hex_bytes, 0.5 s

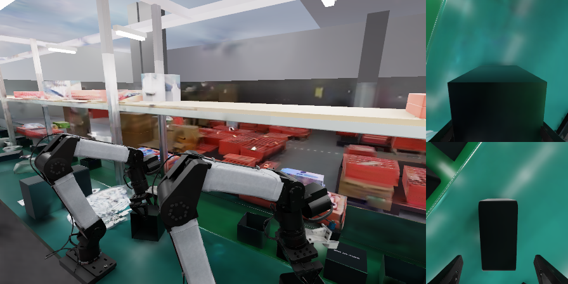R 226 455 470, 25 97 4, 12 1 -99, 83. L -257 481 784, 25 97 -4, -16 0 -99, 75. Camera 593, 0 24 97, 100 0 0

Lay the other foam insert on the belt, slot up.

80080080080080080021B8137F77E4809805802405
